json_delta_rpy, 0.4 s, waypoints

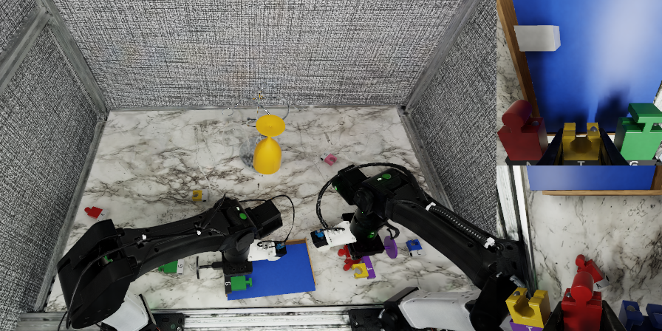R 154 -215 107, -16 0 -99, 98 8 -16, 32. L 139 74 72, -1 2 -100, -100 -8 1, 30. Camera -92 49 844, 57 -1 -82, -2 -100 0

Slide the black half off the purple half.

{"right": {"position": {"x": 0.9, "y": -0.1, "z": -0.5}, "rotation": {"roll": 0.3, "pitch": -0.2, "yaw": -0.1}, "grip": 0.00}, "left": {"position": {"x": 1.5, "y": -2.6, "z": -15.4}, "rotation": {"roll": -0.7, "pitch": -0.3, "yaw": 0.0}, "grip": 0.00}}
